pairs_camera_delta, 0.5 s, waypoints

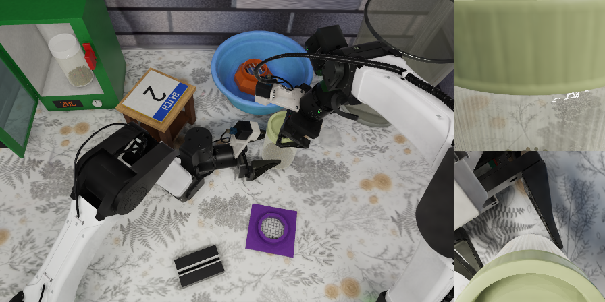R 129 -51 697, -37 35 86, 34 -81 48, 81. L 105 -7 765, 98 -17 11, 20 85 -49, 76. Camera 709, 2 -49 -87

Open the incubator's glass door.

R: position x=-1 y=+3 z=-9 rotation rx=+0.8 ry=-14.3 rz=-23.1 grip=-31 | L: position x=-2 y=+2 z=+1 rotation rx=+0.1 ry=+0.6 rz=+2.6 grip=-26
